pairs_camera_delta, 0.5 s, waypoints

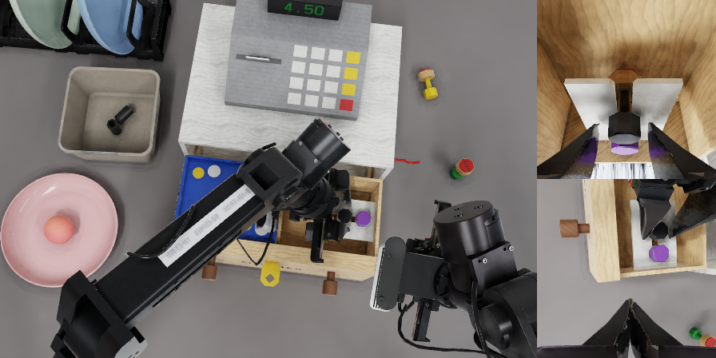R 181 109 701, -24 -3 97, 19 -98 1, 0. L 120 59 806, 54 31 78, 13 -95 29, 35. Camera 907, 2 -28 -96

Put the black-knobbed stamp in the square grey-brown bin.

R: position x=+0 y=+0 z=+0 rotation rx=+0.0 ry=+0.0 rz=+0.1 | L: position x=+0 y=-1 z=+3 rotation rx=+0.9 ry=+0.0 rz=-0.3 grip=-35
